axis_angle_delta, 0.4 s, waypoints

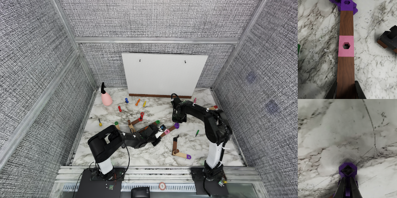R 353 -167 27, 11 -3 -99, -18 -98 1, 7. L 236 -20 20, 38 -58 -72, -84 -54 -1, 26. Camera -124 59 886, 64 0 -77, 0 -100 0

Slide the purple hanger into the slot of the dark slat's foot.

right position: -0.1 0.1 0.0; rotation: 0.59 0.63 0.51 2.2; gripper: 3.0
left position: 0.4 0.3 -0.5; rotation: 0.26 0.21 0.94 1.6; gripper: 0.0
